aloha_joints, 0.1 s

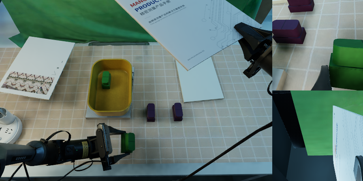R joints -13 60 -59 88 45 6, 328 -214 432, 85 53 2, -1 5 -100, 4. L joints -29 91 -16 56 -48 -3, 193 53 62, 27 -82 -50, -96 -20 -19, 65. Camera -4 5 732, 52 1 -86, 1 -100 -1
[-0.506, 1.582, -0.271, 0.982, -0.830, -0.056, 0.65, -0.229, 1.053, -1.035, 1.538, 0.791, 0.110, 0.04]

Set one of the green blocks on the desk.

[-0.282, 1.727, -0.242, 1.226, -1.061, -0.039, 0.50, -0.229, 1.053, -1.035, 1.538, 0.791, 0.110, 0.00]
